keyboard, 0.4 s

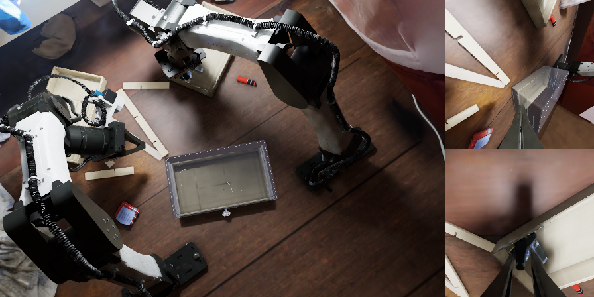R -102 819 364, -6 99 10, 85 0 53, 26. L -186 757 150, 70 71 7, 71 -70 8, 0. Camera 856, 0 98 19, 100 0 0

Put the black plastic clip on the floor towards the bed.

R> f1
